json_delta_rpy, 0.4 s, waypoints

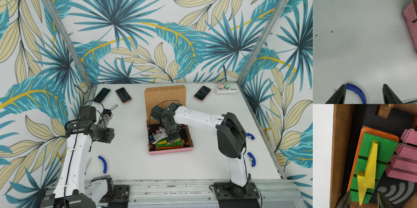R 244 -3 83, -2 -3 -100, 94 34 -3, 36. L 233 310 171, 40 -12 -91, -26 -96 1, 52. Camera -128 65 859, 62 0 -78, -2 -100 -2

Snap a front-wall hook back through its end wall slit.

{"right": {"position": {"x": 2.7, "y": 0.0, "z": 7.9}, "rotation": {"roll": 0.7, "pitch": -1.3, "yaw": -1.1}}, "left": {"position": {"x": 0.5, "y": -4.1, "z": -1.6}, "rotation": {"roll": 0.1, "pitch": 0.6, "yaw": 0.6}}}
